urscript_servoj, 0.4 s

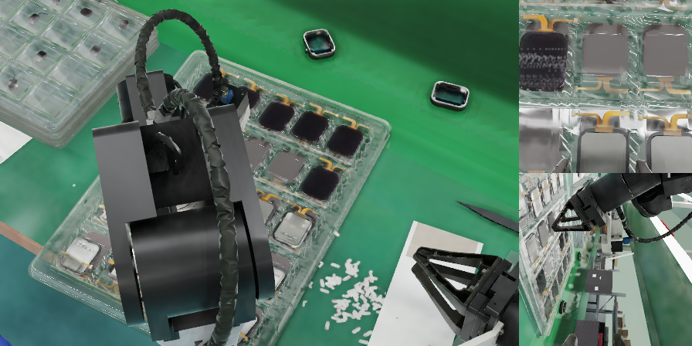R joints 17 109 20 83 -66 -100, 253 81 122, 12 99 -4, -7 5 100, 24. L joints 45 90 37 -10 21 35, 270 338 30, 56 4 -83, 7 -100 1, 42. Camera -201 -10 864, 50 31 -81, 53 -85 0
servoj([0.2973, 1.8946, 0.3424, 1.4503, -1.1495, -1.7462]) # right
rq_move(191) # right
servoj([0.7870, 1.5699, 0.6480, -0.1760, 0.3739, 0.6163]) # left
rq_move(141) # left

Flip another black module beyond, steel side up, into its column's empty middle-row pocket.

rq_move(189) # right
servoj([0.7684, 1.5671, 0.7661, -0.2470, 0.3690, 0.6060]) # left
rq_move(140) # left
